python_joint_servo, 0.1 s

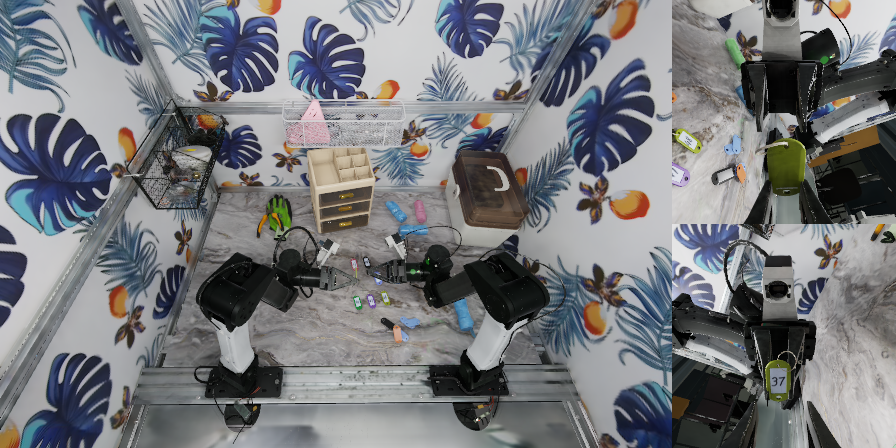R joints 19 103 28 75 -71 63, 261 -48 164, 1 100 0, 43 -1 -91, 34. L joints -27 105 29 75 68 -63, 238 11 157, -8 -100 -3, -42 1 91, 20. Camera -131 62 892, 62 -1 -79, -1 -100 0
right.servo_j([0.330, 1.803, 0.481, 1.304, -1.231, 1.103])
right.gripper.move(0.034)
left.servo_j([-0.471, 1.839, 0.501, 1.304, 1.183, -1.095])
left.gripper.move(0.020)

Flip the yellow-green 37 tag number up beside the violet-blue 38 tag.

right.servo_j([0.395, 1.813, 0.492, 1.310, -1.167, 1.116])
right.gripper.move(0.056)
left.servo_j([-0.471, 1.839, 0.501, 1.304, 1.183, -1.092])
left.gripper.move(0.014)
